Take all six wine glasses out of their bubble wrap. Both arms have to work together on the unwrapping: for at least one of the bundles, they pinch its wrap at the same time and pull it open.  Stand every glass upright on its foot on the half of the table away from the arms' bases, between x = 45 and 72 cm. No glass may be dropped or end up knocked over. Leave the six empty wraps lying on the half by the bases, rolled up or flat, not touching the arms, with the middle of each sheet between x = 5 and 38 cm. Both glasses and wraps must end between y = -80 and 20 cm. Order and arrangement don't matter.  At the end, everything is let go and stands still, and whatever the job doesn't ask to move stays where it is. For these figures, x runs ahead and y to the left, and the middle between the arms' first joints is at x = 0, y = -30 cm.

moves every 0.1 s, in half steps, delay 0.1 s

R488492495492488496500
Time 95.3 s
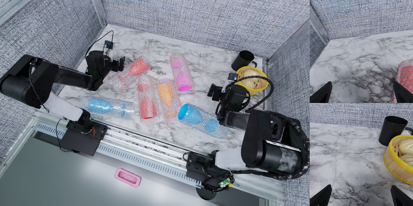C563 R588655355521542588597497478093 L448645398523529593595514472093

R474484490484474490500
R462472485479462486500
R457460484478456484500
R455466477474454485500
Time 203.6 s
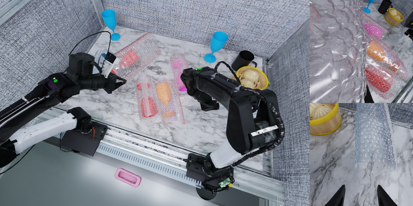C563 R575651326572570502504499400050 L470631343574555539563466430001

L523416486511472488500
L508438504510472491500
L494462521506472494500
L483480533503474497500
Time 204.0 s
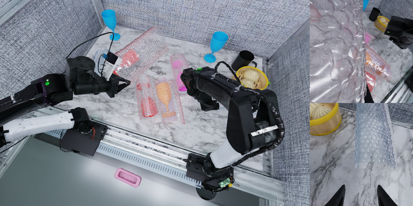C563 R575651326572570502504499400050 L476621336576549543562466429001

L487482525503480497500
L491482518503486497500
L492482515503488497500
L494482514503490497500
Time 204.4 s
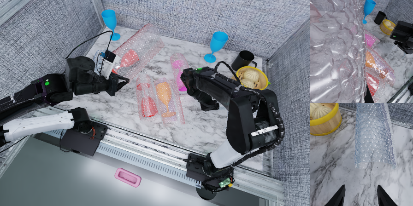C563 R575651326572570502504499400050 L475621338573549548566466433001

L494482513503492497500
L495482512503492497500
L495482512503492497500
L497482511503494497500
L495482512503492497500
L497482511503494497500
L497482511503494497500
L497482509503494497500
L497482509503492497500
L497482511503492497500
L495482512503492497500
L495482512503492497500
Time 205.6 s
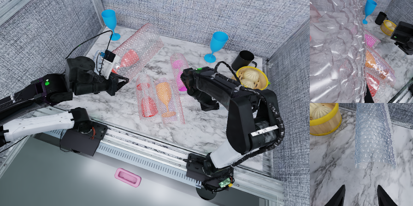C563 R575651326572570502504499400050 L474621338573549548567466434001

L495482512503494497500
L497482511503494497500
L497482509503494497500
L497482509503494497500
L497482509503494497500
L497482509503494497500
R510474484501496497500 L497482509503494497500
R518450471503492497500 L497482509503494497500
R526426458503488495500 L497482509503494497500
R526432464502488493500 L499486509
R532436462499486490500 L498492507
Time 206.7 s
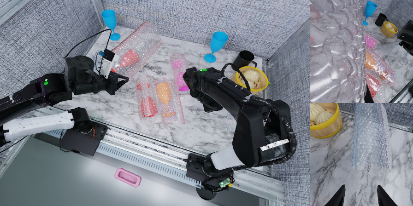C563 R576645323571570507507502400050 L474619339573547550567466434001

R540440456496484489500 L499498504
R547430449496484489500
R540438460499486490500
R548426453498482486500 L532466496503512501500
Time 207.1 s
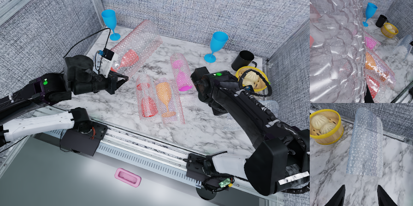C563 R581635316571569513513505401050 L474618339572547550568466435001

R559418441497478484500 L565432492508524504500
R561410436499478484500 L583424484509532503500
R556410440498478482500 L584438473510536505500
R547424451494478481500 L575460465510538505500
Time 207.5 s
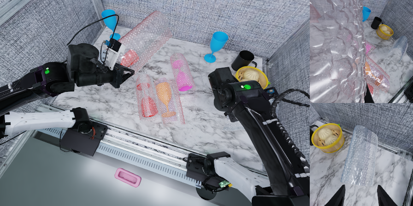C563 R589623308572566521520509402050 L483609340575548546564469430001

R534446470491482484500 L555470470508530504500
R531438471496482487500 L555474463507532502500
R530428469500482487500 L562480457508534504500
R534416462505482488500 L573482451508538504500
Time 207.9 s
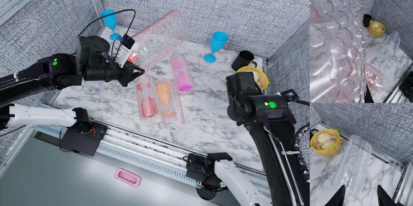C563 R595615300574563523528503404050 L493605337579549537555472421001

R523432474506484492500 L559486460507532502500
R516434478506482492500 L556488459507532502500
R514432479506478492500 L561484453508534499500
R517422474508478491500 L575482445508538499500
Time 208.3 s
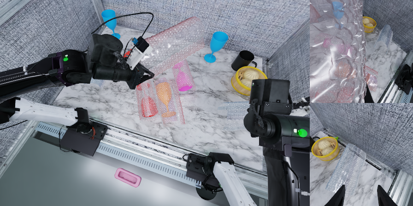C563 R599606292576559527532502405050 L502604331581552527544476414001

R512430484510480491500 L559486454508532499500
R503424489511476488500 L559486454508532498500
R499420492508474487500 L562484451510534497500
R503408482512476484500 L575482445510538497500
